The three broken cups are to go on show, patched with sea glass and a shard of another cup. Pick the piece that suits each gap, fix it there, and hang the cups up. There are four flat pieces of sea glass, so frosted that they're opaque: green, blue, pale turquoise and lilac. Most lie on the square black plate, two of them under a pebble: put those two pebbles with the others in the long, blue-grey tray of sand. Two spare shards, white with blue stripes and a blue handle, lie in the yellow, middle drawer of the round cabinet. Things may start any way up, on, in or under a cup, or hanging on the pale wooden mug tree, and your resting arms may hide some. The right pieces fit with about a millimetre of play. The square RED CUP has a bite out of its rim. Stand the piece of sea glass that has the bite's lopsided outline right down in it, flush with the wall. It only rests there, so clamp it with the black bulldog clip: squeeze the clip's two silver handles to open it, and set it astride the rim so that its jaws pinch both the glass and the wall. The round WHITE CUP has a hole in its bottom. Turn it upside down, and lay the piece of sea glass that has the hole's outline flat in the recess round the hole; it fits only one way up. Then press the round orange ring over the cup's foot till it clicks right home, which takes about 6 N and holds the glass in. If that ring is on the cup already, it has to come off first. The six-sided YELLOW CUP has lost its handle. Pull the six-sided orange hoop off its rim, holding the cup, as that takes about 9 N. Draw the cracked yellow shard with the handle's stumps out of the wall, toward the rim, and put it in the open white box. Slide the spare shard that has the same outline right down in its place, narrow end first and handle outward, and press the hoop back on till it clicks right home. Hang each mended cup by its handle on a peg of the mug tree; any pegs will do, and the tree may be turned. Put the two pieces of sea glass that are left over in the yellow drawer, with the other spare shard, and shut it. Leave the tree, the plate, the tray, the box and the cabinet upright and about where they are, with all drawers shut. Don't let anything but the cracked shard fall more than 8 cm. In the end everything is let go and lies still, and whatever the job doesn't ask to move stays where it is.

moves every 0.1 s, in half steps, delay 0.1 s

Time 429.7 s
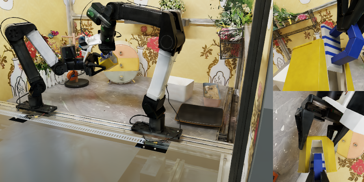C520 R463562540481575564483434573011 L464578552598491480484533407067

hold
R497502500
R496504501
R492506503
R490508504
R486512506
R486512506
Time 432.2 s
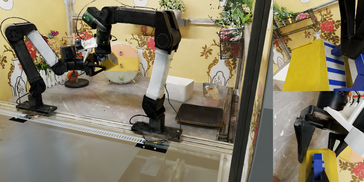C520 R458566542481575563483434573015 L464578552598492481484532407067

R500498500500500500519
R503496497
R504496496
R504496496
R513476476499500501500
R520458455
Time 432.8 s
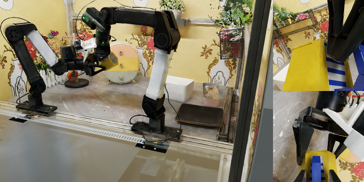C520 R458567542482575563483434573034 L464578552598492480484532407067

R540456435492506500500
R564466428486512500500
R581486425482518496500
R568500446484516493500
R572520456479518493500
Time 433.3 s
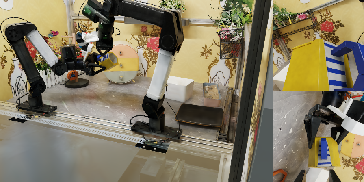C520 R464559530481578560487438577034 L464578552598492480484532407067

R579536466476522493500
R590546460472522494500
R574544466475516494500
R571550469472516494500
R569560473469516494500
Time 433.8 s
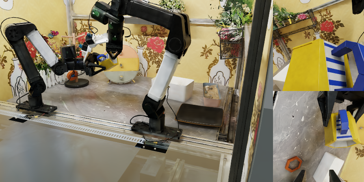C520 R476563525487584553497446584034 L464578552598492480484532407067

R579574472466518494500
R561558473470512496500
R557556474472510497540
R557562480470510499540
R568576480467510496540
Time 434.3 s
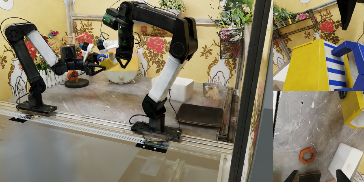C520 R489573524495591542509459591073 L464578552598492480484532407067

R547558482473504499522
R540556486475500500512
R540562491475502503500
R554574494470506501500
R535556493477500503500
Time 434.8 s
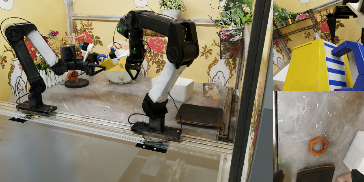C520 R503585524501596527522473594094 L464578552598492480484532407067

R530556496479496504500
R531562500477498506500
R545576503473504504500
R528560500476498504500
R524560504477496506500
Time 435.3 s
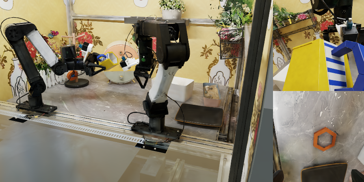C520 R512595526503599516530484594094 L464578552598492480484532407067

R527564510479498507500
R538578513476502507500
R524562507480498506500
R517562514484496507500
R514562517486498508500
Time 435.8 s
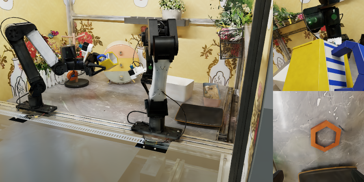C520 R518605531503600508533492594094 L464578552598492480484532407067

R517570517483500509500
R514564514484500507500
R504542504490498507500
R500538497493496507500
R496538490490496507500
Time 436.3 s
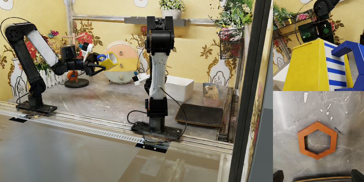C520 R523614537502600504536495593094 L464578552598492480484532407067

R496542487487498507500
R496540484487498507500
R497534483490498507500
R496532482490498507500
R496532482489498508500
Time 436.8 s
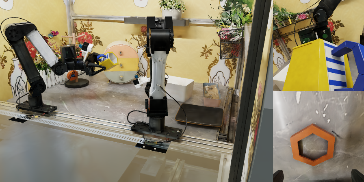C520 R523619538502600504536496593094 L464578552598492480484532407067

R494532480487498507500
R494528477487498507500
R493522476487498507500
R491518475487498507500
R493516473487498507500
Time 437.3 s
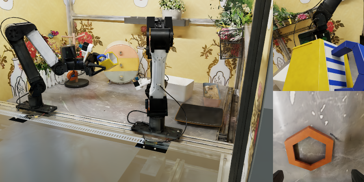C520 R524621539502600503537496593094 L464578552598492480484532407067

R491516472487498507500
R491514472487498507500
R493512473489498506500
R496508479492498506500
R497504483494498503500
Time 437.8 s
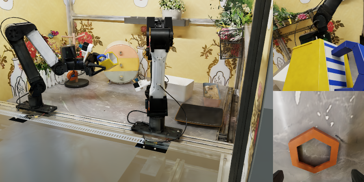C520 R523623537500600500536500593094 L464578552598492480484532407067

R499502490
R499500496
hold
hold
hold
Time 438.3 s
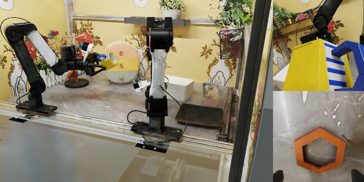C520 R523623536499600498536502593094 L464578552598492480484532407067

hold
R497514506501502499500
R493526510
R493534513501506499500
R494528517503506497500
R497514520506506497500
R500506517507504499500
R503510514506504497500
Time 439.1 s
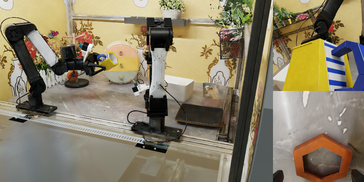C520 R521628536499600496536504593094 L464578552598492480484532407067

R503518511504504499500
R501522510
R501522510
R501520513506504497500
R503520514506504497500
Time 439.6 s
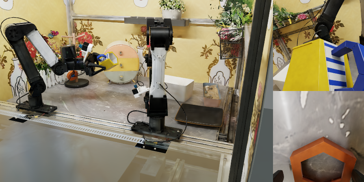C520 R521631536499600496536504593094 L464578552598492480484532407067

R503516514506504497500
R503510514504504499500
R501506513504504499500
R503504511
R503502511
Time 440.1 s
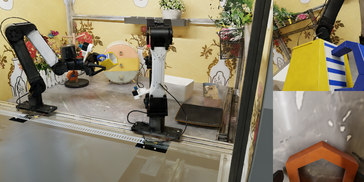C520 R521633536499600496536504593094 L464578552598492480484532407067

R501502510504504499475
R503502508503502497475
R503502506503502497487
R501502504501502499491
R501502504501500499491
